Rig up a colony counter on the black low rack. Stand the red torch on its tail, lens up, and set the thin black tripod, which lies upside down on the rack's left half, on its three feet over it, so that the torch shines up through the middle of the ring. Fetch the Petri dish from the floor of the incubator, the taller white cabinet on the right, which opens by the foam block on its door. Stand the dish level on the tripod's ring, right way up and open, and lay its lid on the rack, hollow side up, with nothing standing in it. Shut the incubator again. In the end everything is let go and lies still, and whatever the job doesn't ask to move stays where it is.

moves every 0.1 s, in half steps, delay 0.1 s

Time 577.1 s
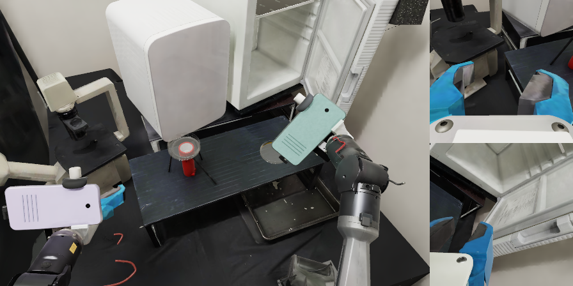C547 R566623390507532594554419524035 L426644346495540591600500506070

R572518494484506472492
R575518497483504470492
R577518501483502470492
R577516503484502472492
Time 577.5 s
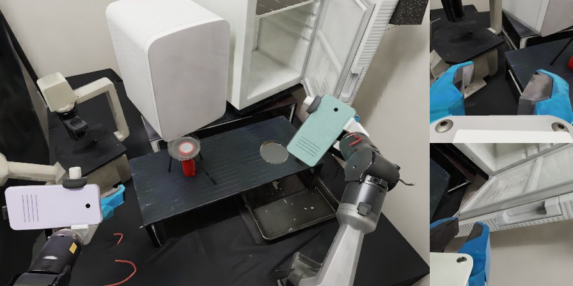C547 R579623388518536592540412526023 L426644346495540591600500506070

R577514511484498472492
R579512519486494473492
R574512523484492475494
R566512539488486477495
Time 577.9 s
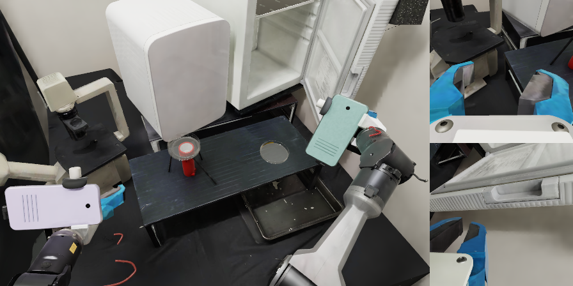C547 R594624390525538589526409532012 L426644346495540591600500506070

R555512549491482481495
R548512549494480485495
R526512533496484491500
R506508532498484494500
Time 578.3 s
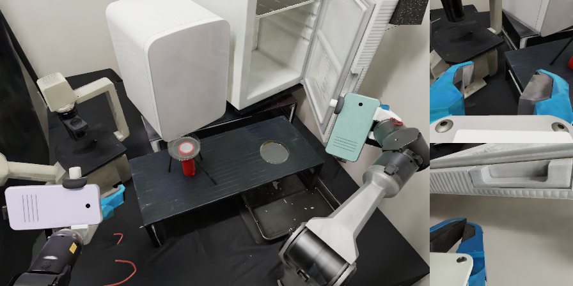C547 R604625397523540589515408537000 L426644346495540591600500506070

R493508535499482498500
R493508538500482500500
R490512534500482500500
R491510529501486502500
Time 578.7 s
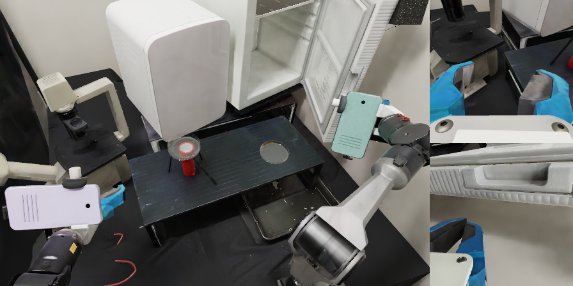C547 R605625402518539590509408538000 L426644346495540591600500506070

R492510523500488503500
R493508520500488503500
R493508520498488501500
R493508520500488500500
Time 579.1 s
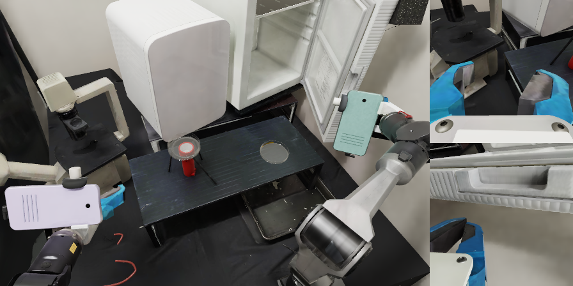C547 R605625406513538592506407537000 L426644346495540591600500506070

R492510516498490501500
R491510511500492503500
R490508507500494503500
R491508504500494503500
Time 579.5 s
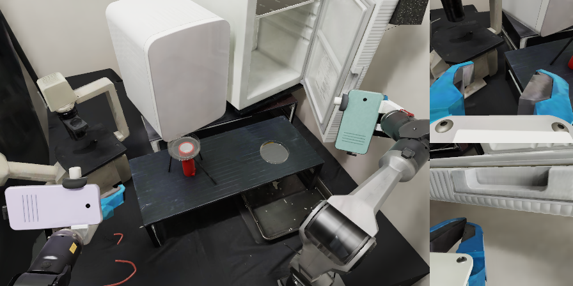C547 R605625408510537592504407537000 L426644346495540591600500506070

R490510503500494503500
R491510501497494502500
R494510502
R497508500
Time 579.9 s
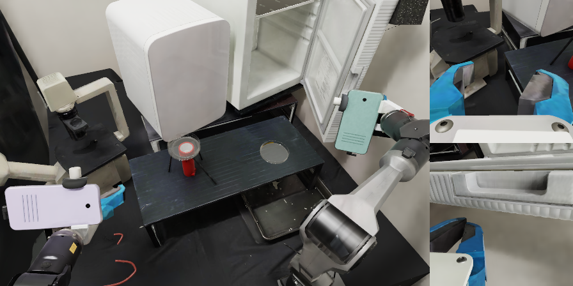C547 R604625409508537592504407537000 L426644346495540591600500506070

hold
hold
R481500509
R461500518
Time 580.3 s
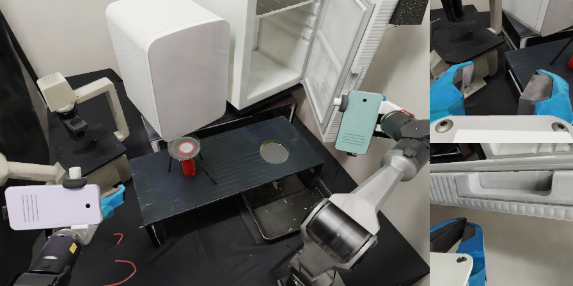C547 R604626409507538592505408538000 L426644346495540591600500506070

R444500511502498499500
R434498498502496499500
R424494491502492499500
R412494492502490499500
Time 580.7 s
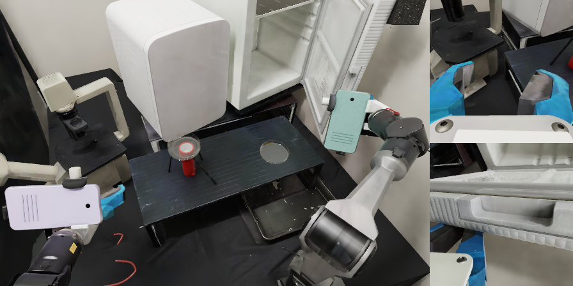C547 R595627411505539592504408538000 L426644346495540591600500506070

R416494494502490499500
R417496499502490499500
R420496502500490497500
R428496503500490497500
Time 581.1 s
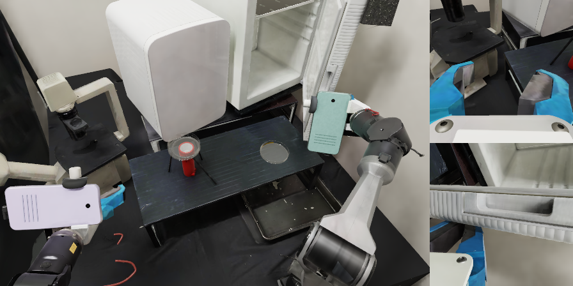C547 R581627411498539592501408539000 L426644346495540591600500506070

R426496507502490499500
R422494512503490498500
R428494513503492498500
R426494517503490498500
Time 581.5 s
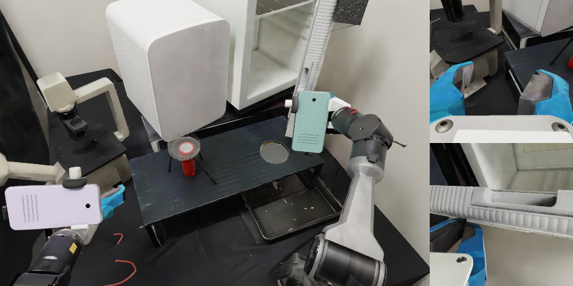C547 R567627413491539592498408539000 L426644346495540591600500506070

R427492521503490498500
R435492523503492498500
R435494533503492498500
R436492542503490498500
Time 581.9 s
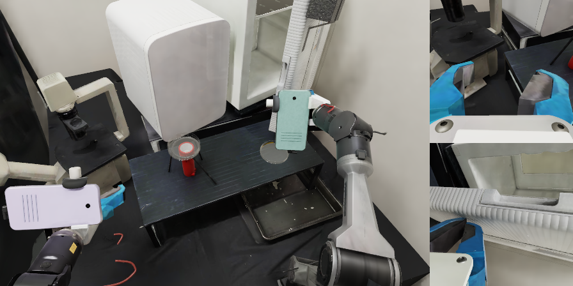C547 R556627416485539591495408539000 L426644346495540591600500506070

R441492541503490498500
R440492546503490498500
R436490552504490499500
R442488550504490499500
